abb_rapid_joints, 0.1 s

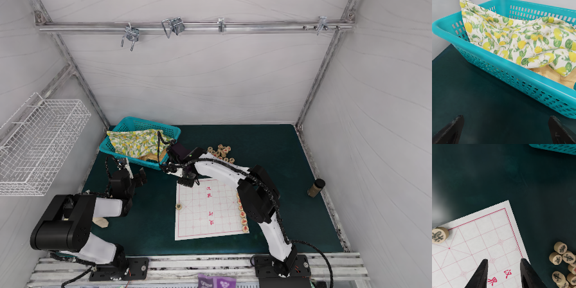R joints 49 120 101 -50 2 -27, 324 71 100, 26 24 -94, 94 -27 19, 35. L joints -1 89 21 43 -13 -7, 376 330 79, 88 21 -42, 24 -97 1, 93. Camera -127 -52 872, 64 -1 -77, -2 -100 0
T_ROB_R: MoveAbsJ [49.2,120.3,101.0,-49.9,2.2,-26.9], vmax, fine, tool0;
T_ROB_R: g_MoveTo 34.8;
T_ROB_L: MoveAbsJ [-1.3,88.6,20.6,42.6,-13.3,-6.6], vmax, fine, tool0;
T_ROB_L: g_MoveTo 93.4;

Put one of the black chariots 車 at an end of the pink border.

T_ROB_R: MoveAbsJ [45.5,124.1,108.1,-56.8,2.1,-45.0], vmax, fine, tool0;
T_ROB_R: g_MoveTo 34.5;
